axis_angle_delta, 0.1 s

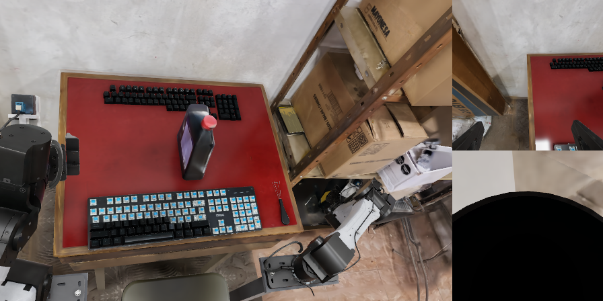R 334 -742 194, 70 -55 -46, -61 -79 3, 50. L 237 286 722, 85 3 -52, 3 -100 -1, 94. Camera -113 164 1325, 46 -32 -83, -14 -95 29

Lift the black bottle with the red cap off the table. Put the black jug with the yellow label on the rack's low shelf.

right position: 2.3 -2.4 -1.6; rotation: 0.72 0.61 -0.34 2.7; gripper: 0.8
left position: 0.0 0.0 0.0; rotation: 0.62 0.04 -0.79 0.1; gripper: 9.5
